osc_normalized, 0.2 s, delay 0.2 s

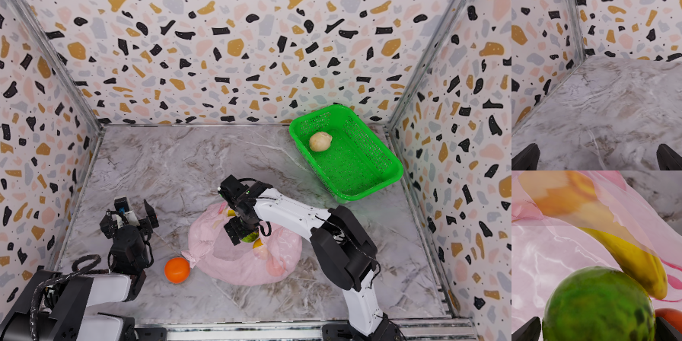R 293 -10 47, 10 6 -99, 52 -86 0, 93. L 332 335 122, 91 37 -18, 36 -93 -9, 94. Camera -82 -14 924, 56 -2 -83, -2 -100 1

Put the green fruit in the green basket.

[-0.003, -0.002, 0.003, 0.000, 0.000, 0.000, -0.99, 0.000, 0.000, 0.000, 0.000, 0.000, 0.000, -1.00]
